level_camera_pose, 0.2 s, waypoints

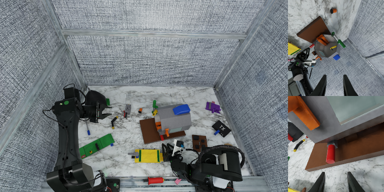R 157 852 301, -34 28 90, 87 46 19, 37. L -160 601 384, 70 58 42, 0 -59 81, 28. Camera 900, 2 78 63, 100 -3 0
R539713325466528590587546519037 L460650346570558542500441581028

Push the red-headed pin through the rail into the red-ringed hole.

R538710327466523591585550518037
